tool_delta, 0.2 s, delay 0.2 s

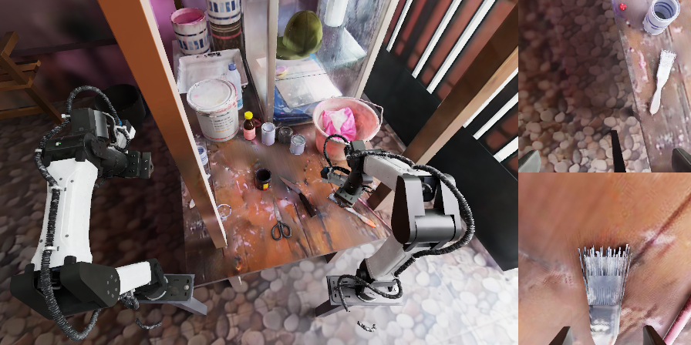R 295 792 411, 0 100 1, 66 -1 75, 49. L -359 580 406, -2 89 46, 100 2 0, 93. Camera 826, -1 83 56, 100 1 0

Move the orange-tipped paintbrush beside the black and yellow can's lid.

R494498496501494501499 L500500500500500500501
